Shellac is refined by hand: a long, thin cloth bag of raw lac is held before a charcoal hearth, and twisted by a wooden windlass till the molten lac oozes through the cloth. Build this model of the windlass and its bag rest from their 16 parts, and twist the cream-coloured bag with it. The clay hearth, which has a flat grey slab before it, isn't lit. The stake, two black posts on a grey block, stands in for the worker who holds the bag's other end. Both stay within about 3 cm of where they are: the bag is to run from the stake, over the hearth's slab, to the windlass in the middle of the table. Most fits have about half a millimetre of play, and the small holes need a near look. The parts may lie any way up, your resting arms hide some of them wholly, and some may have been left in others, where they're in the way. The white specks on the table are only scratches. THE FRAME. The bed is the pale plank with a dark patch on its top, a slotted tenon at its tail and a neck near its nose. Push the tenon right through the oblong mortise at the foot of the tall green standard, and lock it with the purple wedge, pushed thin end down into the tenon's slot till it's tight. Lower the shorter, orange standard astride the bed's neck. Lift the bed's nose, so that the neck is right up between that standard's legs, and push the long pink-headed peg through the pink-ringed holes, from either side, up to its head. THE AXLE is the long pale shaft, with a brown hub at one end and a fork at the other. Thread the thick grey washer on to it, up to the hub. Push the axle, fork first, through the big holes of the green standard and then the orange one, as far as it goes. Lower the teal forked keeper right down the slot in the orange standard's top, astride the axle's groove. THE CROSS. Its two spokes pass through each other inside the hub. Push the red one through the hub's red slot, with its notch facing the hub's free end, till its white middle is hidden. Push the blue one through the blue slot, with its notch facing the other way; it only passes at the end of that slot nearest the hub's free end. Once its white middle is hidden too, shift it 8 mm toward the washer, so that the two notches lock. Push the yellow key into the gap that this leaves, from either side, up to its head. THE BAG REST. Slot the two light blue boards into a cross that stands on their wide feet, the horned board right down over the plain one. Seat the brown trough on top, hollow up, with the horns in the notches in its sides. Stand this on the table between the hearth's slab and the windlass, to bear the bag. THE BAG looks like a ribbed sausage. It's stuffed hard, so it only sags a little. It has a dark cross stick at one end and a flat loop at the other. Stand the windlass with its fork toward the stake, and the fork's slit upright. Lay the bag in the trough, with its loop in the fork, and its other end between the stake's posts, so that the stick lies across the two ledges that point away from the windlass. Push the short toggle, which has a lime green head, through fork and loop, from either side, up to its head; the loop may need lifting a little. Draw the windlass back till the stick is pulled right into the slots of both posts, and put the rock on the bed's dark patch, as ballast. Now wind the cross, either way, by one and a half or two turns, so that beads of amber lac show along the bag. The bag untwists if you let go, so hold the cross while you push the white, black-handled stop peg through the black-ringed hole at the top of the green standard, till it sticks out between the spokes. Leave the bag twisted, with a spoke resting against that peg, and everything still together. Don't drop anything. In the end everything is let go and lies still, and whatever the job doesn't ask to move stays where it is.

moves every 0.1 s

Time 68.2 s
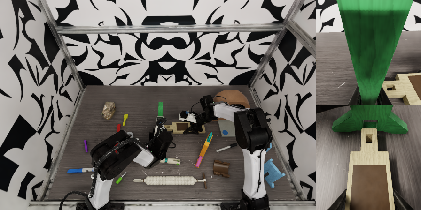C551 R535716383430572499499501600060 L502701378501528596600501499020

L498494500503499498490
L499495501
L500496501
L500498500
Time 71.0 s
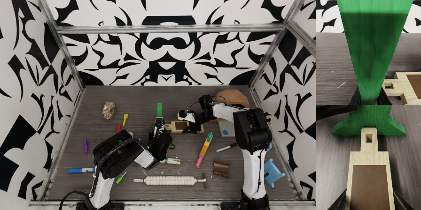C551 R533715384430572501500499600060 L501702378500526597600499500020

R499502499
R499502499
R499502499
R499501500
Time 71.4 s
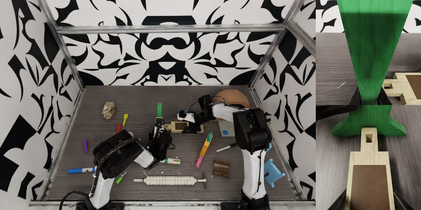C551 R533715383430572501501500600060 L501702378500526597600499500020

R499501500
R498501500
R498501499
R498501500
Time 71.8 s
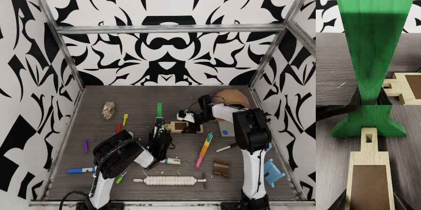C551 R533715383430572501501500600060 L501702378500526597600499500020

hold
R499501500
R498501500
R498501500
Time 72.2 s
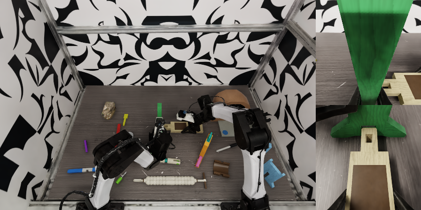C551 R532715383430572501501500600060 L501702378500526597600499500020

R498501500
R498501500
R497501500
R495500500
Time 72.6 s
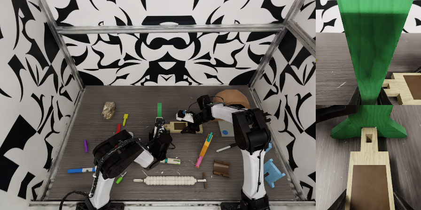C551 R531715383430572501501500600060 L501702378500526597600499500020

R493501501
R492501501
R492500502
R494500501
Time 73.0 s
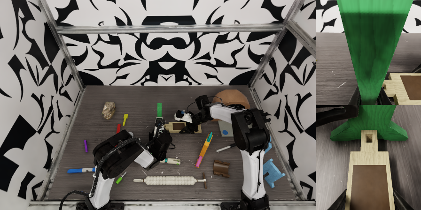C551 R530715383431572501501500600060 L501702378500526597600499500020

R496500501
R497500501
R498500502
R498500502
R498500502
R498500502
R498500501
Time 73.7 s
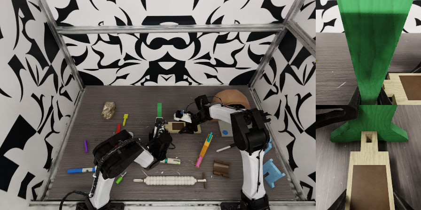C551 R529715383431572501501500600060 L501702378500526597600499500020

R499501501
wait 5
R496501501
R493501501
R491501501
R491501501
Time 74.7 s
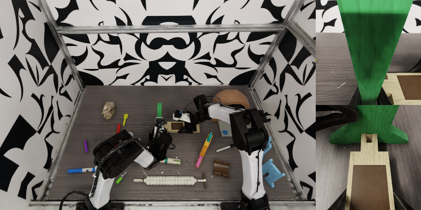C551 R527715383431572501501499600060 L501702378500526597600500500020

R494501501
R496501500
R498501500
hold
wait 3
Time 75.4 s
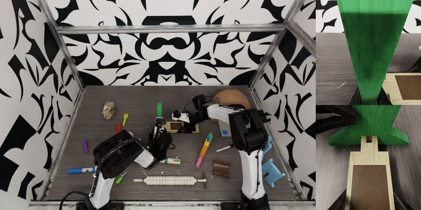C551 R526715383431572501501500600060 L501702379500526597600500500020

L500501500499500500524
L501501500499500500524
L501500500500500499518
L501496501
